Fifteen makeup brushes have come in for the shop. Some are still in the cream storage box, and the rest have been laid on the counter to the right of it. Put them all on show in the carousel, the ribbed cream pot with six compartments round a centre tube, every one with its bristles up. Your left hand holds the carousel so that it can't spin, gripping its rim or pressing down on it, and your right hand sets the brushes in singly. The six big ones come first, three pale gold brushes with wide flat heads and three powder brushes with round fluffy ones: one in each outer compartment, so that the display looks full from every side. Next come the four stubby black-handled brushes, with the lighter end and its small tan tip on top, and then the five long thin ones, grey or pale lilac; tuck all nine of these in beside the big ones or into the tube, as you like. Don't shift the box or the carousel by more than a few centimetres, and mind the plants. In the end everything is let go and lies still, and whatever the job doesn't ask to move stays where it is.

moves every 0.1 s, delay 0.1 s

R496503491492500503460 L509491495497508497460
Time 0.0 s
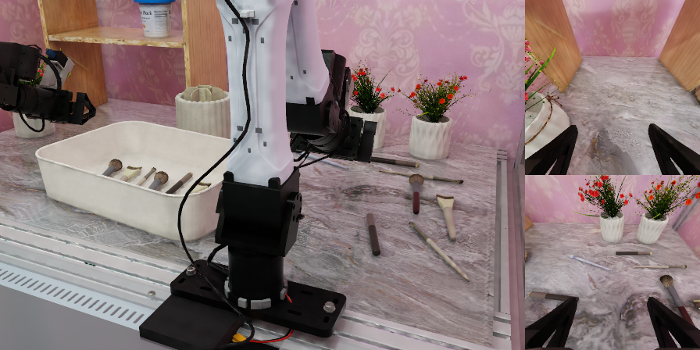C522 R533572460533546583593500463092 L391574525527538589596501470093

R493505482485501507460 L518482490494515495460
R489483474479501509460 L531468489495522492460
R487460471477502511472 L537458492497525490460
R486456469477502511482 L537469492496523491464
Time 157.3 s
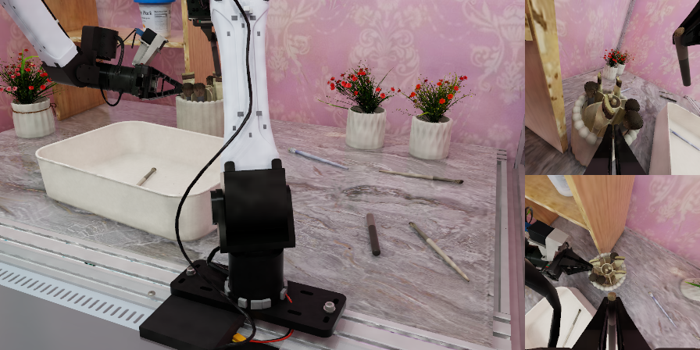C522 R473532504486573566598500521011 L455560518599515503508469405004

R497493511508500501509 L499514498495500503500
R495484522516500503500 L499514498495500503500
R492478529523500504500 L499514498495500503500
R489468533529500505500 L499514498495500503500
R487462535533500506500 L499514498495500503500
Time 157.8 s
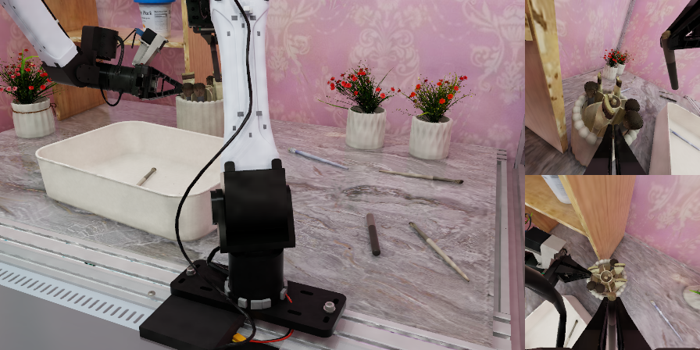C522 R472534510484565574598500521011 L455560518599515503508469405004

R486458536536500507500 L499514498495500503500
R487457537536500508500 L499514498495500503500
R488456536536500508500 L499514498495500503500
R488457536536500508500 L499514498495500503500
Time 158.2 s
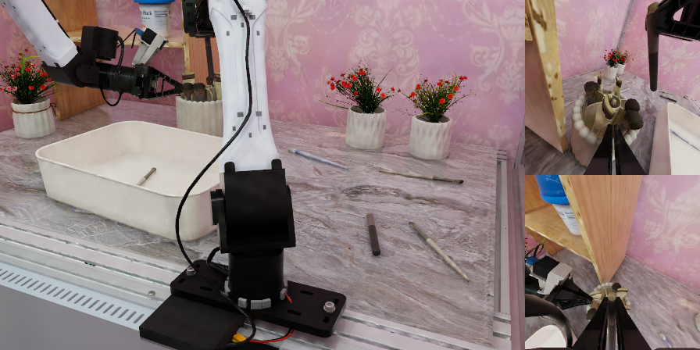C522 R469530518481544588598499521011 L455560518599515503508469405004

R487467536535500508500 L499514498495500503500
R486485537530500508500 L499514498495500503500
R486496536526500507500 L499514498495500503500
R489501528520500505500 L499514498495500503500
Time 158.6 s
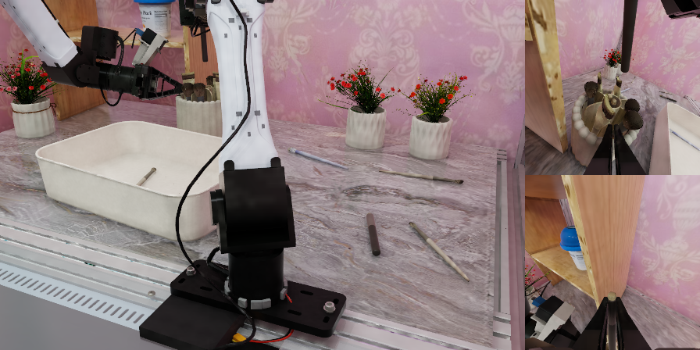C522 R464523530479511597598499521011 L455560518599515503508469405004

R492498522516500504500 L499514498495500503500
R496492512513501504500 L499514498495500503500
R498491507510501503500 L499514498495500503500
R499498503507501502500 L499514498495500503500
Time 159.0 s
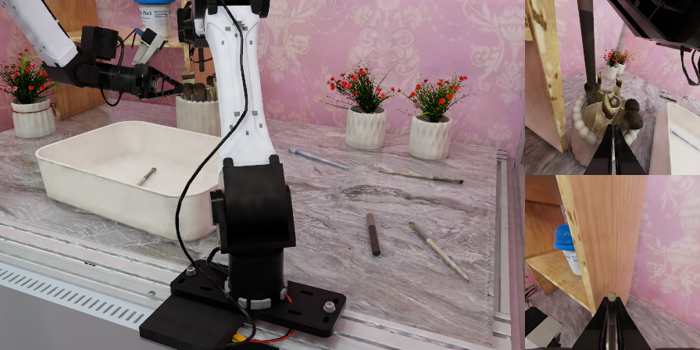C522 R463526534479503598598499521011 L455560518599515503508469405004

R500509502504500501500 L499514498495500503500
R500520501 L499514498495500503500
R500526501 L499514498495500503500
R501528501 L499514498495500503500
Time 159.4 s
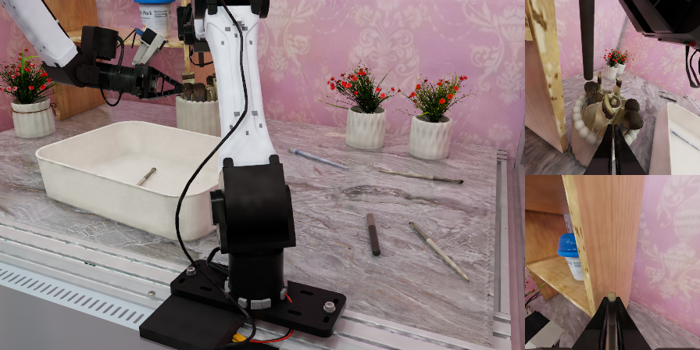C522 R463526533479497598598499521011 L455560518599515503508469405004

R501528501 L499514498495500503500
R501526501 L499514498495500503500
R501525501 L499514498495500503500
R502526499 L499514498495500503500
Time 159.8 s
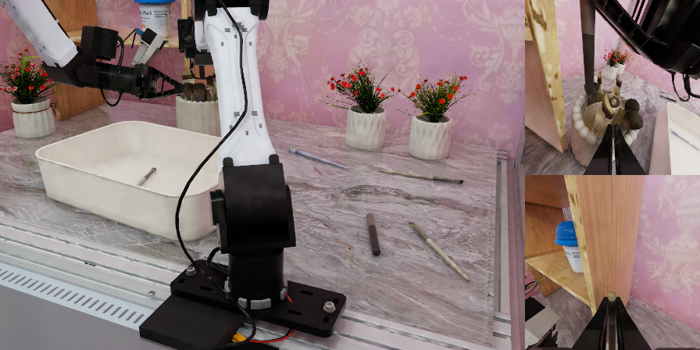C522 R463531532479498598598499521011 L455560518599515503508469405004

R503528498501500501500 L499514498495500503500
R503535496498500500500 L499514498495500503500
R503539495496500500500 L499514498495500503500
R502534496495500500500 L499514498495500503500
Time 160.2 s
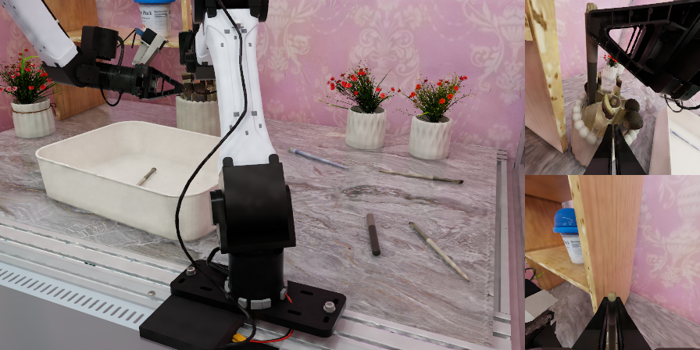C522 R464539530479499598598499521011 L455560518599515503508469405004

R502531498491500498500 L499514498495500503500
R502528499487500498500 L499514498495500503500
R502527499486500497500 L499514498495500503500
R502527498482500497500 L499514498495500503500
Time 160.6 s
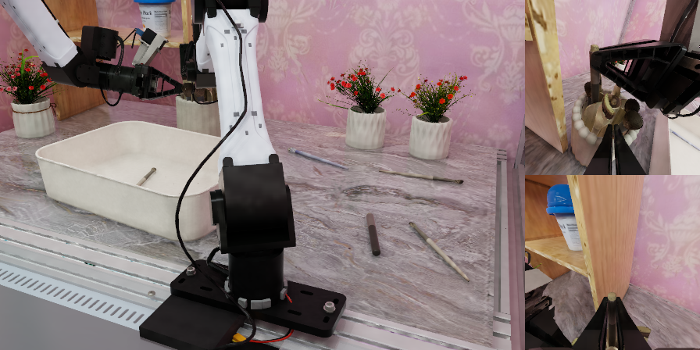C522 R464546529479508598598500521011 L455560518599515503508469405004

R502522498481500496500 L499514498495500503500
R502512498485500497500 L499514498495500503500
R502512497484500497500 L499514498495500503500
R502513496483500497500 L499514498495500503500
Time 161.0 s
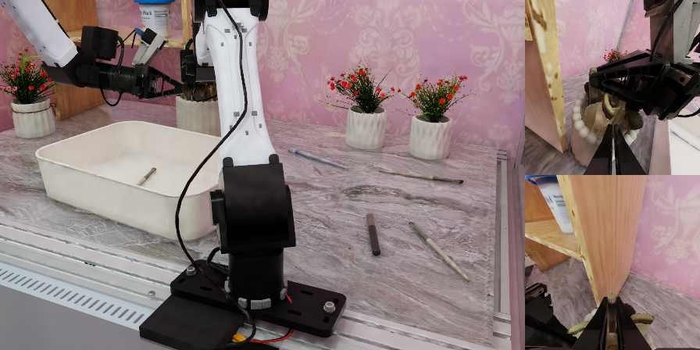C522 R464551528480521596598500521011 L455560518599515503508469405004

R502514496483500497500 L499514498495500503500
R502513496482500497500 L499514498495500503500
R502511496482500496500 L499514498495500503500
R502508496485500497500 L499514498495500503500
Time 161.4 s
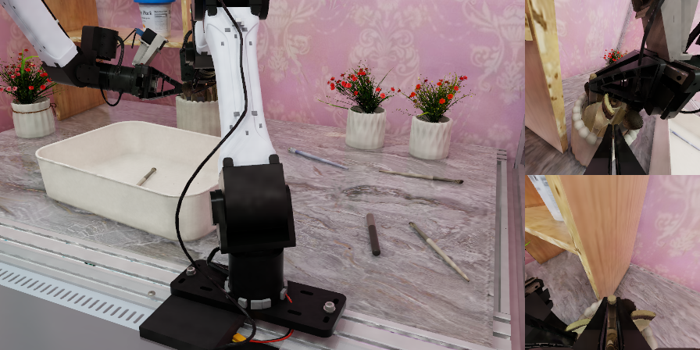C522 R464553528480532593598500521011 L455560518599515503508469405004

R502505497489500498500 L499514498495500503500
R503505497493500499500 L499514498495500503500
R503503498495500499500 L499514498495500503500
R502500499497500500500 L499514498495500503500
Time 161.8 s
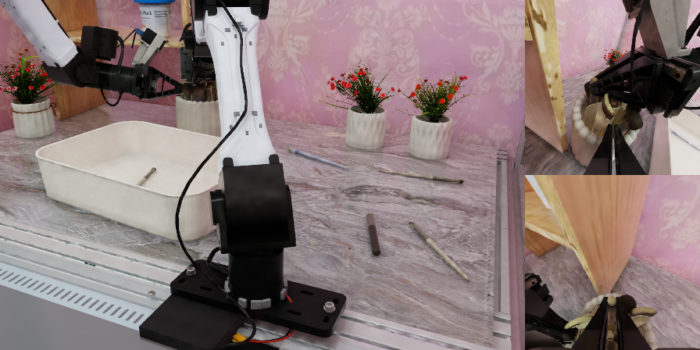C522 R464554528481541589598500521011 L455560518599515503508469405004

R501498500 L499514498495500503500
R501498500 L499514498495500503500
R501498500 L499514498495500503500
R501497500 L499514498495500503500
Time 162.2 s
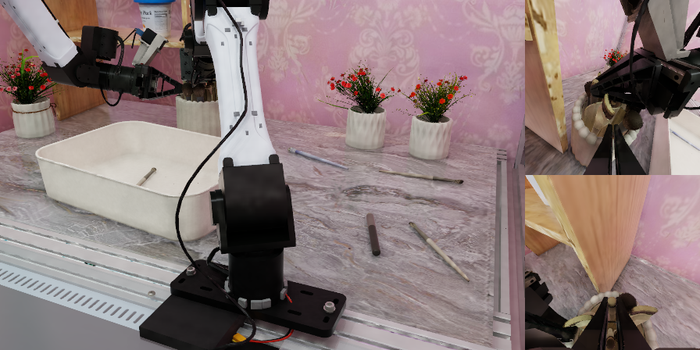C522 R465555527481542589598500521011 L455560518599515503508469405004

R500497500 L499514498495500503500
R500497500 L499514498495500503500
R500498500 L499514498495500503500
R500498500 L499514498495500503500
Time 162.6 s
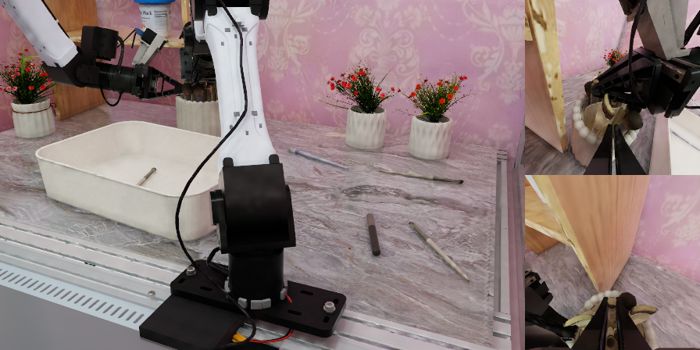C522 R465555527481543588598500521011 L455560518599515503508469405004

R499497500 L499514498495500503500
R499497500 L499514498495500503500
R499497500501500500514 L499514498495500503500
R500497500501500500509 L499514498495500503500
R500497501 L499514498495500503500
